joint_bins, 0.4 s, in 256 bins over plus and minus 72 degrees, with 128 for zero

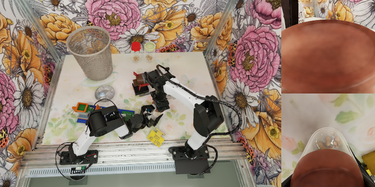R joints 34 96 76 -70 1 106, 251 -143 112, 1 -1 -100, -96 -29 -1, 82. L joints -66 128 44 74 -14 -2, 243 -134 50, 62 -77 -16, -78 -62 -1, 83. Camera -155 -19 937, 51 -2 -86, -4 -100 0

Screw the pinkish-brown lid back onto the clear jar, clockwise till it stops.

128 128 128 128 128 128 209 128 128 128 128 128 127 215
